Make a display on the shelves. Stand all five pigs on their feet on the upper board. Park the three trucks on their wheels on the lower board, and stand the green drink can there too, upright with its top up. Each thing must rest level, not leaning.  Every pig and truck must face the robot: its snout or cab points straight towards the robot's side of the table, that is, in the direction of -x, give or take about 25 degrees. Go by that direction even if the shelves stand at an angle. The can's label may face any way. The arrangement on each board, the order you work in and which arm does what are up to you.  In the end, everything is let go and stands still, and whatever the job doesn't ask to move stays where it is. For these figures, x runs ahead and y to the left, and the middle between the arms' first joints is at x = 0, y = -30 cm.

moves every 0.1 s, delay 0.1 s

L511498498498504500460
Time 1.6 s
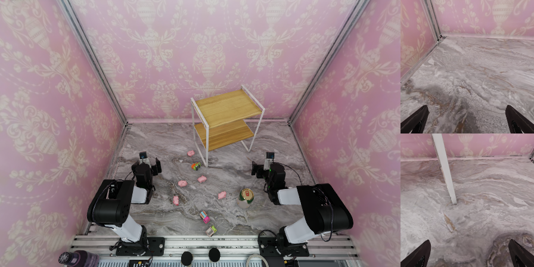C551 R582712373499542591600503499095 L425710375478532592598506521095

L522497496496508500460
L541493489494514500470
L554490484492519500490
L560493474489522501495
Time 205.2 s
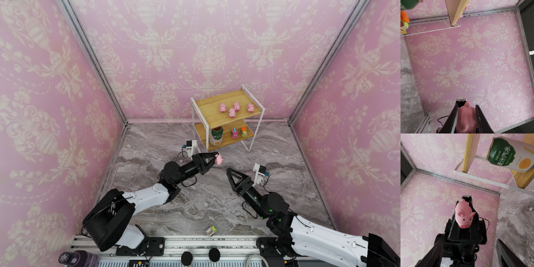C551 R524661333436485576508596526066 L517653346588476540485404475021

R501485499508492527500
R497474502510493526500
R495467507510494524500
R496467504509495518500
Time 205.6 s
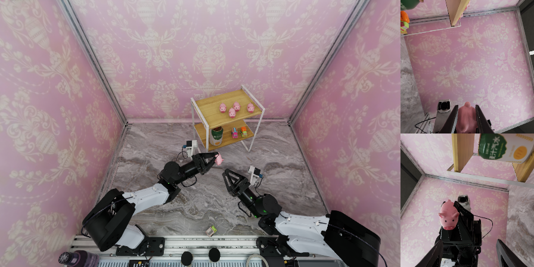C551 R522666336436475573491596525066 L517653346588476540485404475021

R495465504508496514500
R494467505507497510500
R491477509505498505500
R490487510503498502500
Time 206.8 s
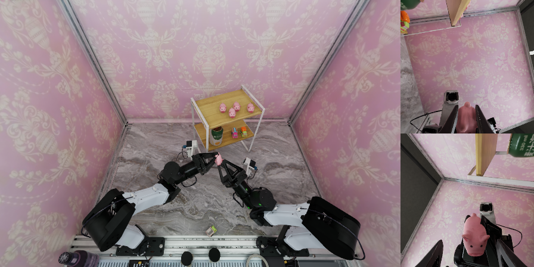C551 R518655340440459569475591532066 L517653346588476540485404475021

R495501505
R495501505
R495500505
R495500505
R495500505
R495501505
R495500504
R495501504
R495502503
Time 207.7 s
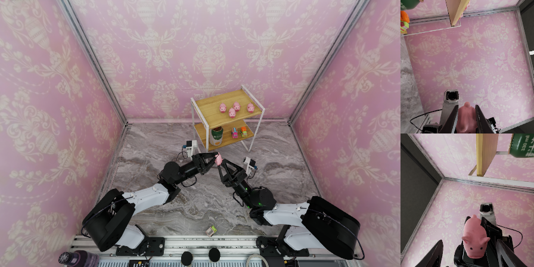C551 R517654341440459568475591533066 L517653346588476540485404475021

R495502503
R495502503
R495502503
R495502503
R495502503
R495501503
R496502503
R498502502
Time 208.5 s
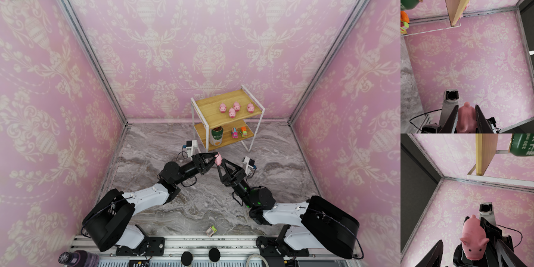C551 R517654341439459568475591533066 L517653346588476540485404475021

R499502502
R499502502
R499501501
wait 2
R500501501500500499460
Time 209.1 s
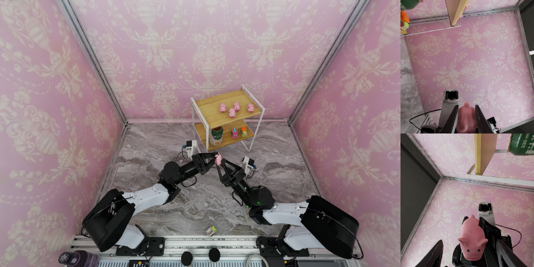C551 R516655341438460568476592532066 L517653346588476540485404475021

R500501501500500499460
R500501501500500499460
R500499501500500500474
R501498500501501500481
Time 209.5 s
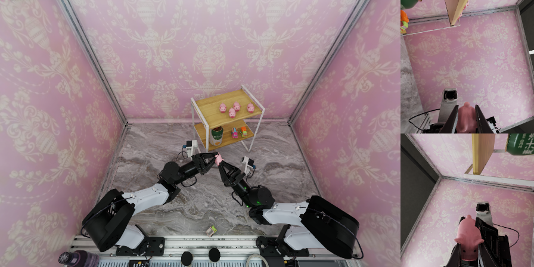C551 R516656341438461568477592531020 L517653346588476540485404475021

R501498500501501500481
R501498500501501500481
R501498500
R501498500
R501498500
R501498500
R501498501
R501498500
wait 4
L501501500500500500530
L500501500500500500530
L500501501500500500524
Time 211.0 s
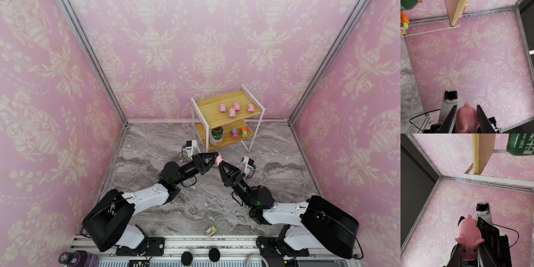C551 R516655341438461568478592532020 L517653346588476540485404474037

hold
hold
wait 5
L491503496
L480506491
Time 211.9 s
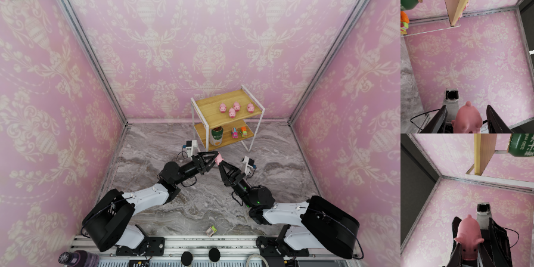C551 R516655341438461568478592533019 L517653346588476540485404475049

R507506493499499500490 L467507496502496504500
R514511485 L458500502505492508500
R505509494498503494490 L458498515507486516500
R491507508496506488490 L461501523508483524500
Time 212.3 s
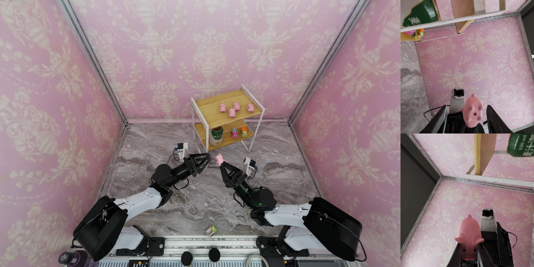C551 R518656340439461568477592532019 L506655347586479547491404474049

R473492527495510482490 L462508525507482531500
R462485541494512477490 L460509525506481535500
R461481544493514472490 L455511518505482538500
R465484542492514468490 L451513511504483540500
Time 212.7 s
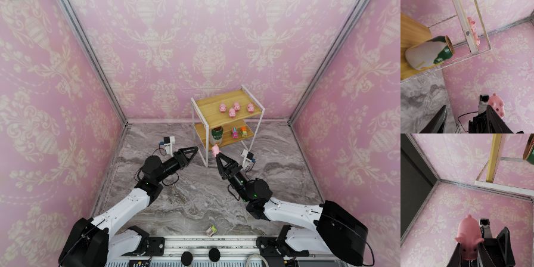C551 R512644347442464573486593534019 L494655355579496561520408467049

R471490537490514464490 L446517504503485541500
R476493533489514461490 L444519498503486542500
R486496526488514459490 L443521491502489543500
R493497521488514457490 L443520487502491544500
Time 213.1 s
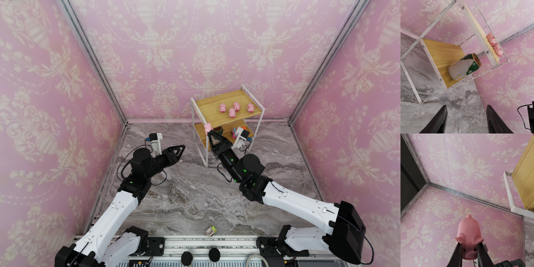C551 R505624357447477582509594533019 L477657358565518574556423469049

R504503516488514454490 L443518483502493545500
R510509513488514451490 L443518481502495545500
R516522510488513448490 L446517478501498545500
R519531509488513446490 L447517476501500544500
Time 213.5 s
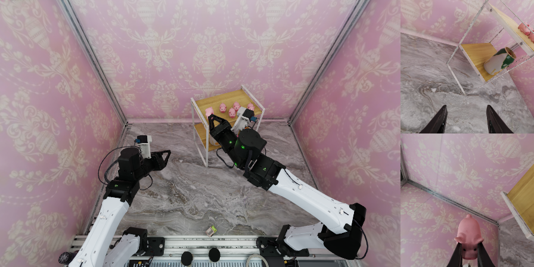C551 R508610361455495589541588525019 L459662355546539580584452475049

R519545510488512444490 L456513475499502540500
R519551511489511444490 L463510475499504535500
R518558513489509445490 L474505479498504527500
R517558515489508446490 L480502483499504521500
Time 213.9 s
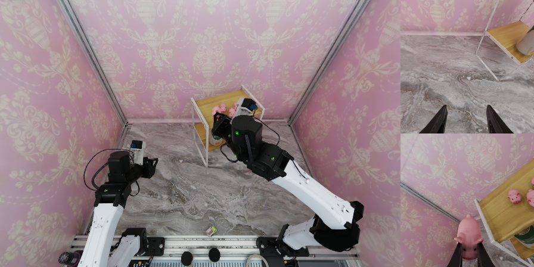C551 R513611363467515593572568514019 L446666350530552580595481476049

R517554517490507448490 L489499488500503514500
R519549518491507450490 L493496492501502509500
R519542524492505458490 L496493495502502506500
R518536528493504465490 L497492496502501504500
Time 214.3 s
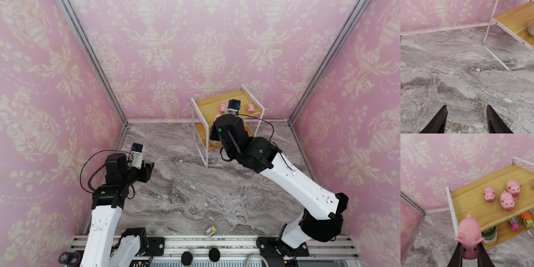C551 R516624367484534593595530506018 L442669346525558578596495473049

R513527528495503476490 L497491497502500503500
R508520524497502484490 L498490497502500503500
R504515515498501490490 L498490498502500503500
R502511509498501493490 L498490498502500502500
